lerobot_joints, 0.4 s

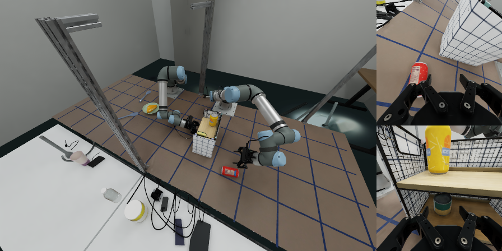R joints 115 -36 84 -157 -22 -72, 498 283 75, -29 90 -34, 95 31 1, 85. L joints -55 -143 -43 -115 65 112, 681 604 136, -14 -64 -76, -90 -23 36, 80. Camera 1221 500 955, -60 -30 -74, -45 89 1
{"right_j1.pos": 114.9, "right_j2.pos": -35.6, "right_j3.pos": 84.4, "right_j4.pos": -156.9, "right_j5.pos": -22.1, "right_j6.pos": -72.4, "right_grip.pos": 97, "left_j1.pos": -54.9, "left_j2.pos": -143.1, "left_j3.pos": -43.3, "left_j4.pos": -115.1, "left_j5.pos": 65.0, "left_j6.pos": 112.4, "left_grip.pos": 92}

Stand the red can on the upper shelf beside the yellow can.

{"right_j1.pos": 114.9, "right_j2.pos": -35.6, "right_j3.pos": 84.4, "right_j4.pos": -156.9, "right_j5.pos": -22.1, "right_j6.pos": -72.4, "right_grip.pos": 97, "left_j1.pos": -45.6, "left_j2.pos": -153.3, "left_j3.pos": -37.1, "left_j4.pos": -111.0, "left_j5.pos": 46.5, "left_j6.pos": 132.3, "left_grip.pos": 92}
